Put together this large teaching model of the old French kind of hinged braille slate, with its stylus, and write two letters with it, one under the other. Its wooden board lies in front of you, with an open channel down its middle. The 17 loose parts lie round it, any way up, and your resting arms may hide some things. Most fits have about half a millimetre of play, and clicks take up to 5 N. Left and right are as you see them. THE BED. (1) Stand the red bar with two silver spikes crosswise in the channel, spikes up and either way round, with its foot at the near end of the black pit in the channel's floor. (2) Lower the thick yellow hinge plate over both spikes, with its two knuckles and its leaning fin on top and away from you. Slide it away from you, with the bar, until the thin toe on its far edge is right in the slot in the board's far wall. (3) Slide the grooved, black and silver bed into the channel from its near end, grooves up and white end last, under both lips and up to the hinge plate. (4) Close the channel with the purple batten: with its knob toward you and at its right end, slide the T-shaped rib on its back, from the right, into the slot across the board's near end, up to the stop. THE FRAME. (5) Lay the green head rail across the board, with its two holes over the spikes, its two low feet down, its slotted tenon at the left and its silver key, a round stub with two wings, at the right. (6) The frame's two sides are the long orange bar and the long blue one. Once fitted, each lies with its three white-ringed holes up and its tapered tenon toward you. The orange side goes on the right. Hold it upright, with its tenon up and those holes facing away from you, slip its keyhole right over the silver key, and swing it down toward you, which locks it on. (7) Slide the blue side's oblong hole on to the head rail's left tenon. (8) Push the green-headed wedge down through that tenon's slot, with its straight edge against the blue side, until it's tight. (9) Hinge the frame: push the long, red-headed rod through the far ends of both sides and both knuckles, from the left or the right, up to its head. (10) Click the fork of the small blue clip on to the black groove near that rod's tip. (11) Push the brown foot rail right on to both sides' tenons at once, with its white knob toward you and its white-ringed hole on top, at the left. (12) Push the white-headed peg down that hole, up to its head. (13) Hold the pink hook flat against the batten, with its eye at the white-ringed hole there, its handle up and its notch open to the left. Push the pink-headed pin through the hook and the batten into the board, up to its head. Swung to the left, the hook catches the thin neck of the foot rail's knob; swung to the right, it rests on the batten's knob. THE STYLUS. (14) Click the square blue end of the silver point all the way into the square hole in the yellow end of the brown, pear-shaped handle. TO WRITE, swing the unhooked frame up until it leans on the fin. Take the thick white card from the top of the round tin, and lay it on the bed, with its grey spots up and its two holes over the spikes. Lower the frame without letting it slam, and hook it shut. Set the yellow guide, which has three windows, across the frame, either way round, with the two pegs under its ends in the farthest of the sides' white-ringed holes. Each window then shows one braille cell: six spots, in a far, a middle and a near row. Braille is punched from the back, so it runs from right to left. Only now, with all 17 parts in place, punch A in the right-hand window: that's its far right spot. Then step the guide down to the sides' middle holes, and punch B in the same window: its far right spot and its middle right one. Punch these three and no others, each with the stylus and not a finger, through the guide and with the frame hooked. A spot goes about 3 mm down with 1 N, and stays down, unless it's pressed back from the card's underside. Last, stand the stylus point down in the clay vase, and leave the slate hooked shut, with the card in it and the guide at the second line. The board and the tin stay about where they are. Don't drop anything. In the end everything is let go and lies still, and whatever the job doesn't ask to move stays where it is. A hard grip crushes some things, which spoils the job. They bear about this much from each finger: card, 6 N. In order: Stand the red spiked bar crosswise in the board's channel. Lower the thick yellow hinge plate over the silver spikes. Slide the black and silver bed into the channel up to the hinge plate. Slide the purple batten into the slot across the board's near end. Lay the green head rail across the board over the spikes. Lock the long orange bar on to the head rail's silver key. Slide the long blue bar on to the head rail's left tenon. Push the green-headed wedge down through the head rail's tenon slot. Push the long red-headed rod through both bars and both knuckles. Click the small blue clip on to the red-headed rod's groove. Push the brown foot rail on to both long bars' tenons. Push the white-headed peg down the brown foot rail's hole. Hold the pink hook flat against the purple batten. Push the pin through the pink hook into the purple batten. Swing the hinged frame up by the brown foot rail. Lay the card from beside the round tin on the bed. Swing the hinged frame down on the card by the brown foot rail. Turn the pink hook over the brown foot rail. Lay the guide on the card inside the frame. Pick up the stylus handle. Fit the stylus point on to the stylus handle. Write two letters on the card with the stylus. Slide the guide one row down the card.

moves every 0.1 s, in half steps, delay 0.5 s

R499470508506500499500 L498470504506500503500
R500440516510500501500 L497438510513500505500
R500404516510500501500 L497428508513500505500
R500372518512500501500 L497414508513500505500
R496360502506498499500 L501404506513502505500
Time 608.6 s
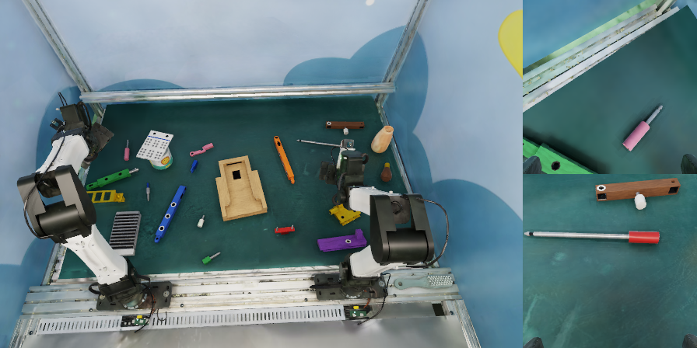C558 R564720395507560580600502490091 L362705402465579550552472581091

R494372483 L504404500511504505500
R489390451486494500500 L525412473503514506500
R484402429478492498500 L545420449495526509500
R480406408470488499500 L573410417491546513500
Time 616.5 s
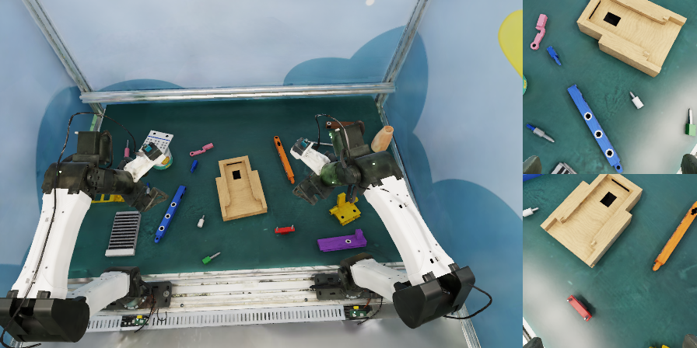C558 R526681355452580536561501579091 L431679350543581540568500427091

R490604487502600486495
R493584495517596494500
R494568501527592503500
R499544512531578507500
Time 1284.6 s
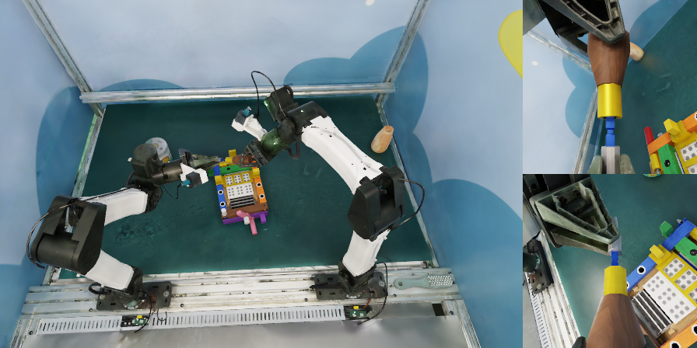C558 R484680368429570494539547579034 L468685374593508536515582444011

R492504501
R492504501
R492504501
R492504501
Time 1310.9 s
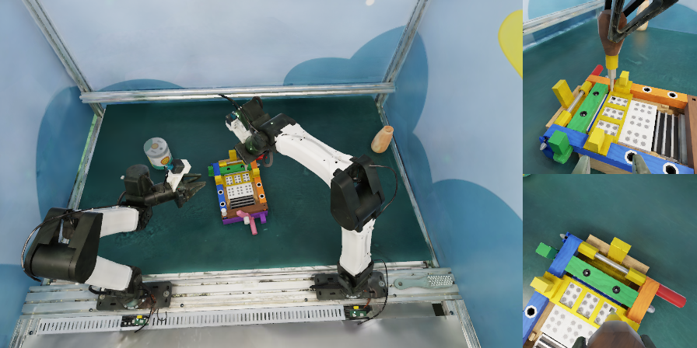C558 R484698391465586538573500568034 L455704371582526551553499415027

R657442448493506493490 L506572515457504569500
R671468431491504493490 L502572502456510575500
R670518405485502492490 L496568486457518579500
R659550394481500490490 L489566475457524583500
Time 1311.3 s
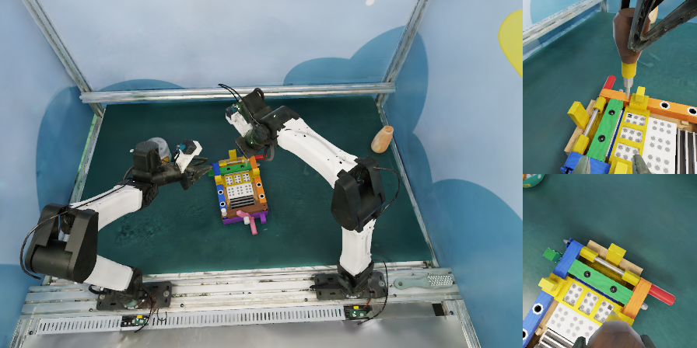C558 R486691391465586538574499568034 L460697381578537550553505415027

R626572399483498494490 L479562460457528581500
R597580411488496497490 L472558451459532581500
R557576435492494501490 L466548447463528566500
R530564458496492502490 L464538450468522554500
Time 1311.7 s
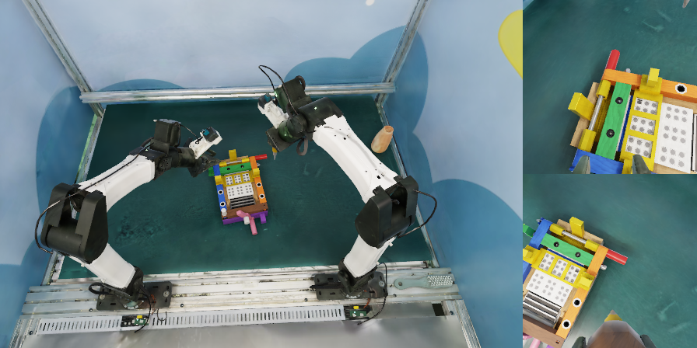C558 R511679387470585542579497562034 L466700388565565540547507412027

R506544481496492502490 L462538450472514539500
R499532490494494503490 L465538458477508529500
R495522494494496505490 L474532467482504520500
R495520494494496505490 L481528476486502516500
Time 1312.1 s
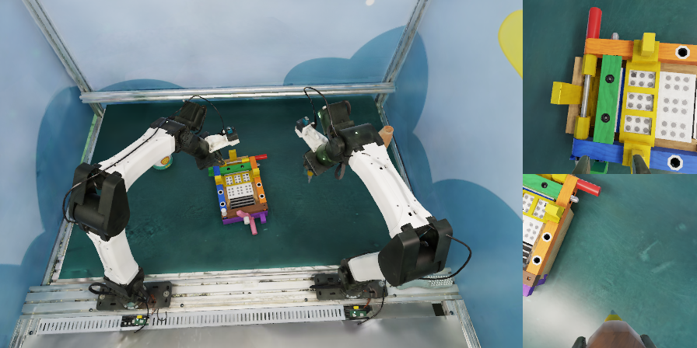C558 R534687371476589538581498558034 L468704388543588522532508406027

R495520494494496505490 L486526481487502511500
R495522492494496503490 L488524483489502511500
R495522492494498503490 L488524483489502509500
R495522492494498503490 L488524483489502509500
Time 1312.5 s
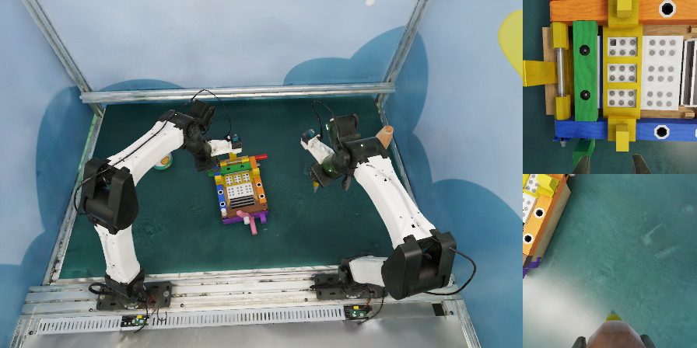C558 R537692368476590537580497559034 L465707383530595511524504403027

R495522492494498503490 L488524483489502509500
R495522492494498503490 L488524483489502509500
R495522492494498503490 L488524483489500509500
R495522492494498503490 L488524483489500509500
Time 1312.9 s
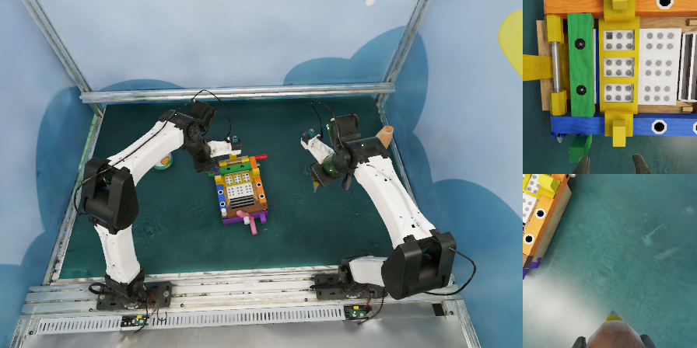C558 R537692368475590537580498560034 L464707382529595511524504403027

R495516492494498503490 L488524483489500509500
R496508496 L488524483489500509500
R498504498 L488524483489500509500
R498504500 L490522485489500509500
R500504500 L492520487491500507500
R500504498 L495510492494500505500
R500504498 L498502496
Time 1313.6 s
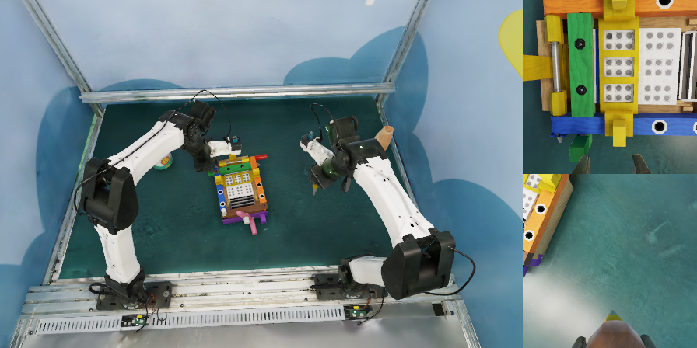C558 R537694367475590535580499560034 L464707382528595510523504403027

R500504498 L500502496
R500504500
R500506498
R500504500
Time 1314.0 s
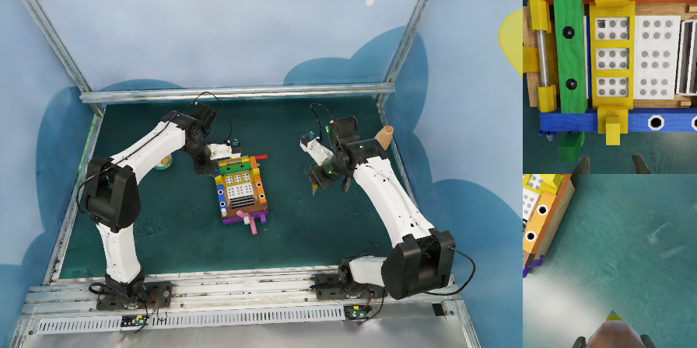C558 R537694367474590535580499561034 L463710381525597507523501403027

R500504500
R500504500
R500504500
R500504500
R500504500
R500504500
R500504500
R500504500
hold
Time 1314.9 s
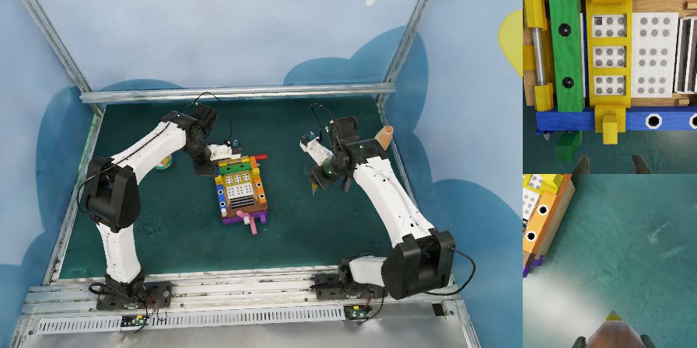C558 R537694367474590535580500561034 L463710380524597506523500403027

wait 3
L500504502
L500510502
L502522504
L502534504
L502530504
L505528506
L507522509
L507520507
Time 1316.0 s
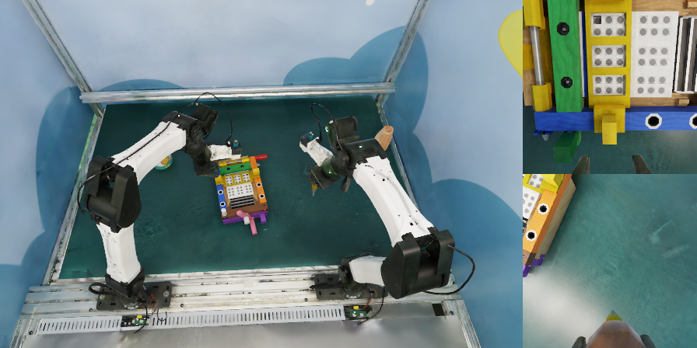C558 R537695367474590534579500561034 L463711380524597506523500403027

L505522506
L505520506
L503520506
L505518508
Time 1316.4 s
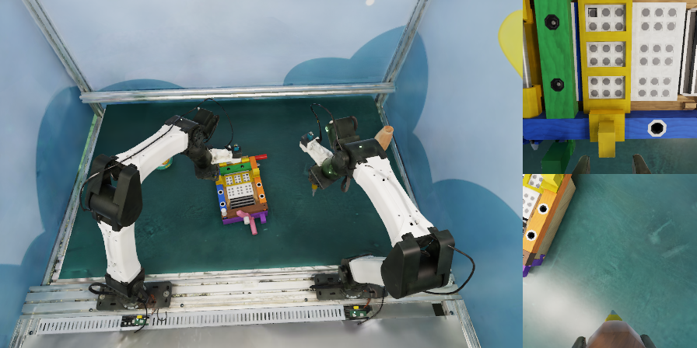C558 R537695367474590534579500561034 L463715380524597504523499403027

L503518506
L503512506
L502508504
L502504504
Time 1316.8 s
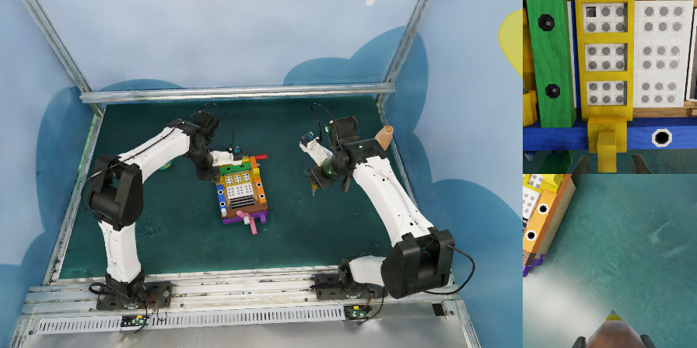C558 R537695367474590534579500561034 L464718380524597505523499403027

L500504504
L500504502
L500504502
hold
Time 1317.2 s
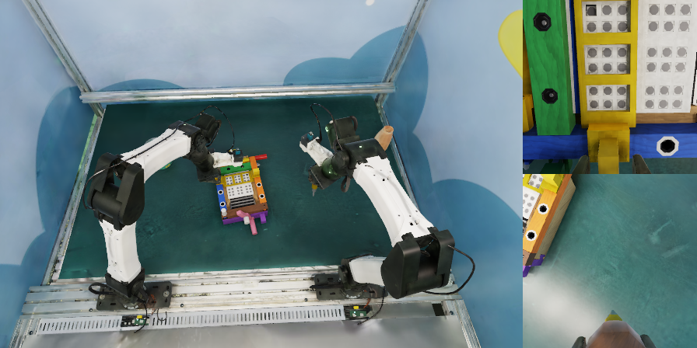C558 R537695367474590534579500561034 L464720380524597505522499403027

hold
hold
L500502500500498500492
L500502500500498500492
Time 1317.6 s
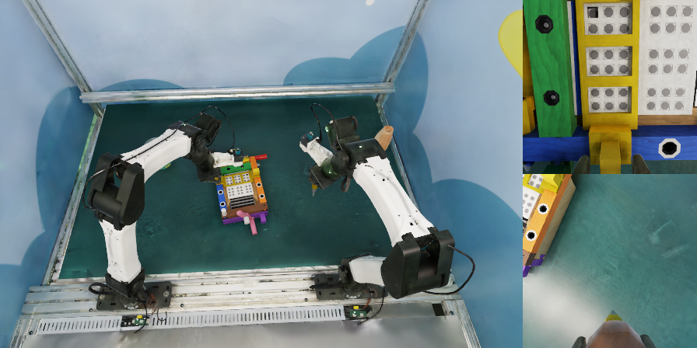C558 R537695367474590534579500561034 L464720381524597505522500403027

L500502500500498500485
L500502500500498500487
L500500500500498500490
L500500500500498500492
L500500500500498500495
L500500500500498500495
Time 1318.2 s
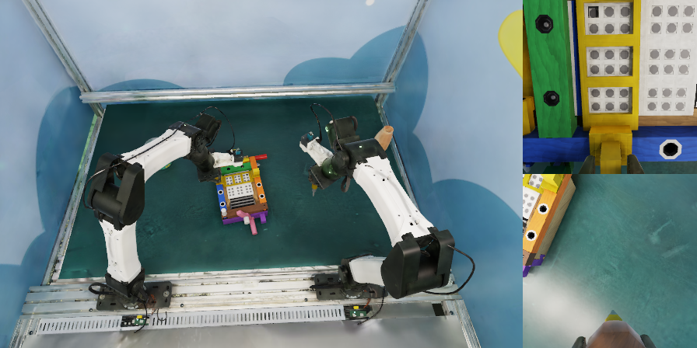C558 R537695367474590534579500561034 L464720381524597506523500403017

hold
hold
hold
hold
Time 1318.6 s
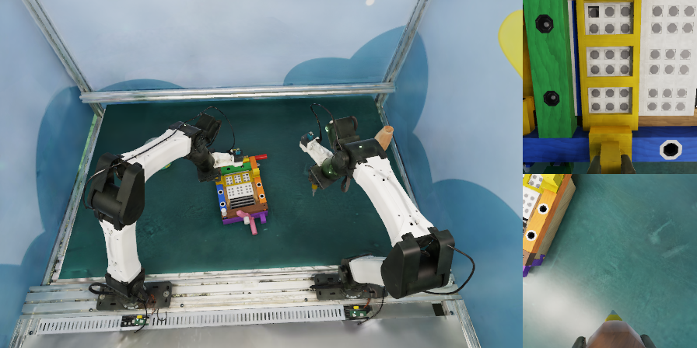C558 R537695367474590534579500561034 L464720381524597506523500403011

L503476508506500497490
L506450515513500492490
L507440509511500493490
L508428503511500493490
L512422479509500495490
L513418458508502495490
L511428456506502495490
L507444453
L503462457500500496490
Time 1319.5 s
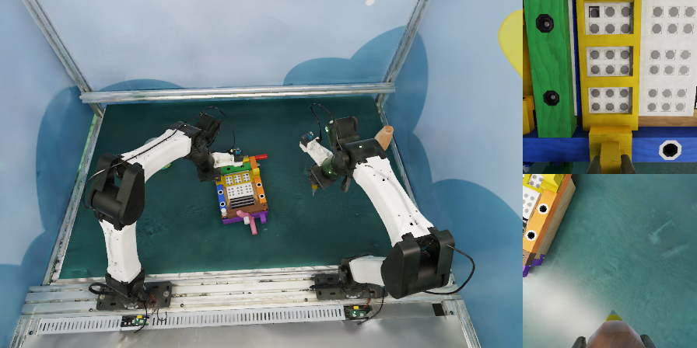C558 R537695367474590534579500561034 L464720381524597506524500403012

L502468462
L503472475
L502476486506502495490
L499484494504500496490
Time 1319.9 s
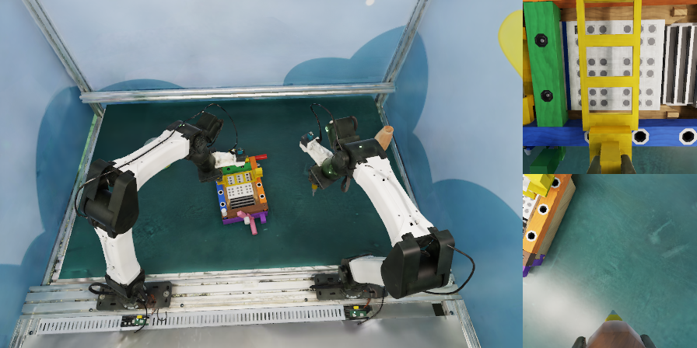C558 R537695367474590534579500561034 L467713376525597508522502403012

L502488500
L505488506506502495490
L505492506504502496490
L505494506
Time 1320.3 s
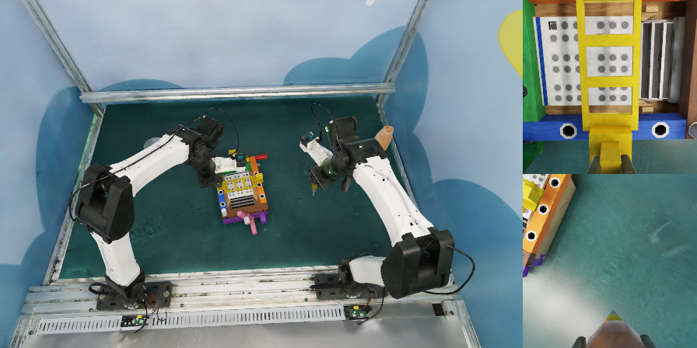C558 R537695367474590534579500561034 L467713370524597505523500403012

L504496504
L502498504
L504496504
L505492506
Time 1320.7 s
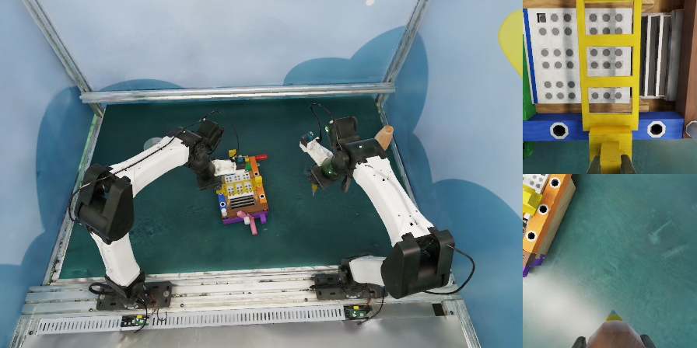C558 R537695367474590534579500561034 L466714369523597504523499403012

L505492506
L505490506
L504490504
L504490504
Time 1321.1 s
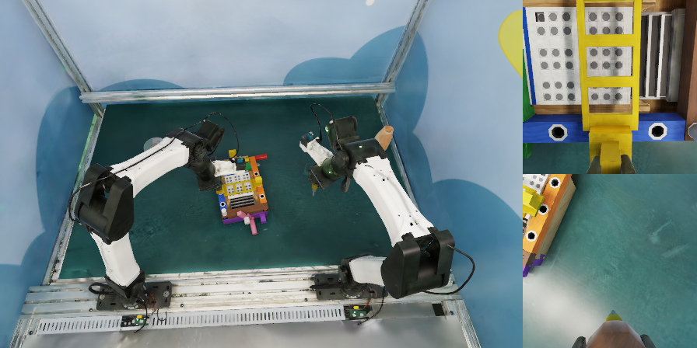C558 R537695367474590534579500561034 L466715369523597504523499403012

L504490504
L502490504
L504490504
L504490504
L504490504
L502490504
L502490504
L504490504
L504490504
L504490504
L504492504
L504490504
L502492504
L502490504
L502492504
L504492504
L504492504
L504492504
L502492504
L502492504
L502496502500500498490
L500502502
hold
L500504502
L502506502
L502506500
L502506500
L500506498
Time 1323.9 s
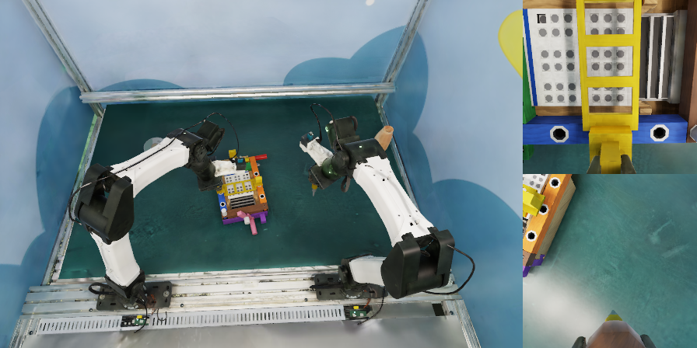C558 R537695367474590534579500561034 L466715370524597505523500403012

L500506498
L500506498
L500506498
L500506498
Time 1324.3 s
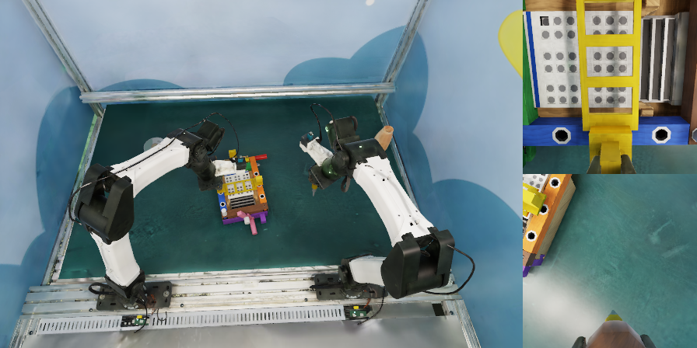C558 R537695367474590534579500561034 L467715370524597506523500403012

L500506498
L500506498
L500506498
L500504498
L502504500
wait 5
L500500500
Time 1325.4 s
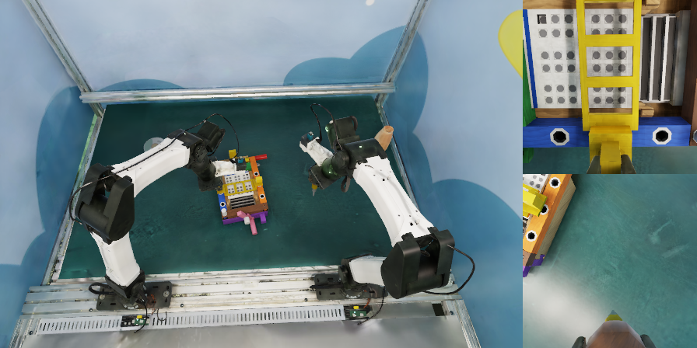C558 R537695367474590534579500561034 L467716370524597505523500403012

hold
L498504502
L498506502
L496508502
L494510501
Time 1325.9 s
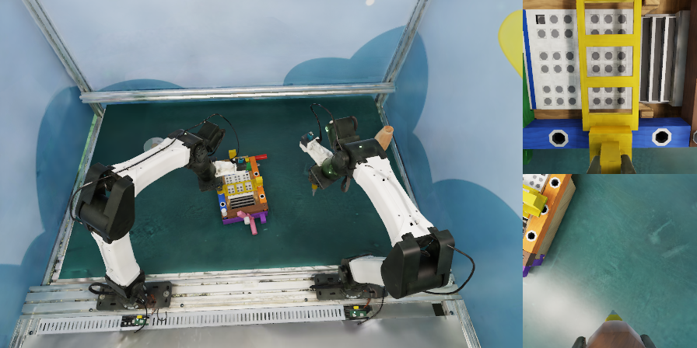C558 R537695367474590534579500561034 L467716370524597505523499403012

L494510501
L494510503
L496508502
L496506502
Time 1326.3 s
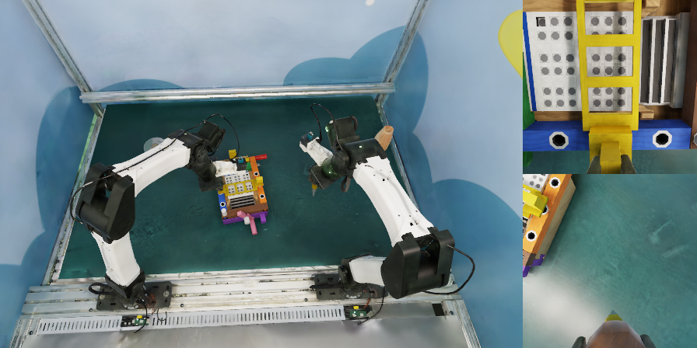C558 R537695367474590534579500561034 L467716370525597505523499403012

L496504502
L494504503
L494504503
L494502501
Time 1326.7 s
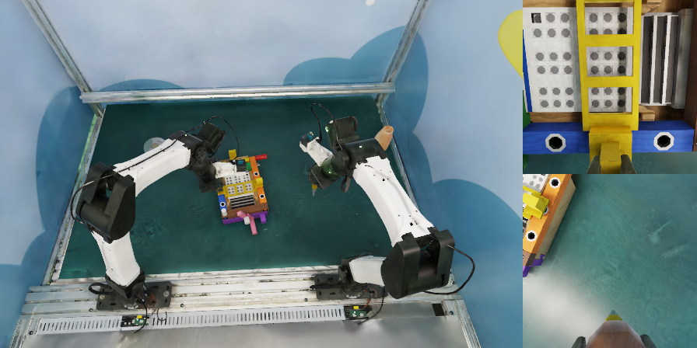C558 R537695367474590534579500561034 L467718370525597505523499403012

L496502500
L496502500
L496502500
L496502500
